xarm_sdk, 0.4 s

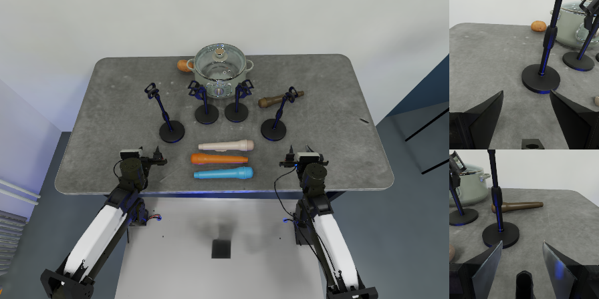R 242 -289 117, 96 1 -27, 1 -100 0, 53. L 237 276 105, 93 0 -38, 2 -100 6, 61. Camera -175 -23 888, 47 1 -88, 1 -100 -1
right.set_servo_cartesian([241.5, -289.0, 116.6, -179.9, -74.5, 0.3])
right.set_gripper_position(509)
left.set_servo_cartesian([237.3, 275.8, 105.4, 171.7, -67.5, 8.8])
left.set_gripper_position(589)

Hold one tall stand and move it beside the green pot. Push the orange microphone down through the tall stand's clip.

right.set_servo_cartesian([253.3, -281.8, 129.1, -178.1, -76.3, -4.5])
right.set_gripper_position(504)
left.set_servo_cartesian([237.0, 248.7, 106.4, 158.6, -55.3, 31.2])
left.set_gripper_position(582)
